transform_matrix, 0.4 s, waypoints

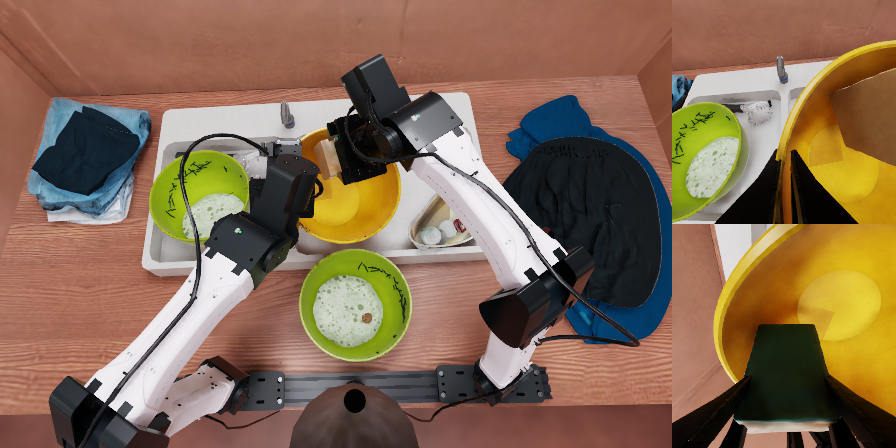R 378 27 280, 32 47 -82, -85 -24 -47, 55. L 349 121 267, 80 6 -60, -2 -99 -12, 6. Camera 3 19 887, 38 2 -93, -3 -100 -4
right matrix: 0.416 -0.851 0.321 0.378 -0.851 -0.241 0.467 0.027 -0.320 -0.467 -0.824 0.280; gripper: 0.055
left matrix: 0.604 -0.021 0.797 0.349 -0.109 -0.992 0.057 0.121 0.790 -0.121 -0.602 0.267; gripper: 0.006

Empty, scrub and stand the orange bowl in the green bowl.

right matrix: 0.402 -0.855 0.327 0.384 -0.899 -0.302 0.317 -0.006 -0.173 -0.421 -0.890 0.270; gripper: 0.014
left matrix: 0.604 -0.034 0.796 0.349 -0.120 -0.992 0.049 0.120 0.788 -0.125 -0.603 0.267; gripper: 0.000
